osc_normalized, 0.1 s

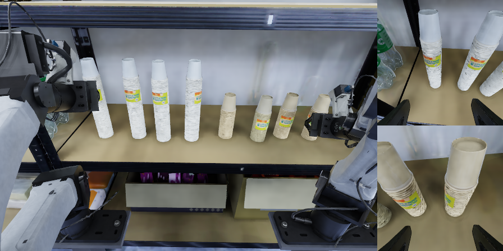R 282 -384 100, 89 -3 -45, -6 -100 -5, 78. L 213 300 221, 92 7 -39, 8 -100 0, 78. Camera -252 26 430, 84 0 -53, 1 -100 1

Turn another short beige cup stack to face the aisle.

[0.003, -0.020, 0.000, 0.000, -0.001, -0.007, -0.69, 0.000, 0.000, 0.000, 0.000, 0.000, 0.000, -0.70]
